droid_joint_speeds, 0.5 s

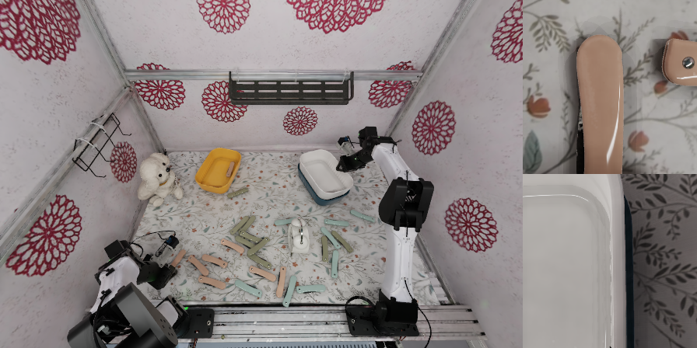R joints -4 141 132 -60 -21 -18, 556 -293 94, 35 33 -88, 34 -92 -21, 6. L joints 44 66 27 -44 19 73, 154 379 20, 30 -18 -94, -50 -87 0, 46. Camera -58 64 792, 64 -1 -77, -1 -100 1

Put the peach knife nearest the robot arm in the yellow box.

[-0.01, 0.00, -0.04, 0.02, -0.01, 0.01, 1.00, 0.00, 0.00, 0.00, 0.00, 0.00, 0.00, 0.50]
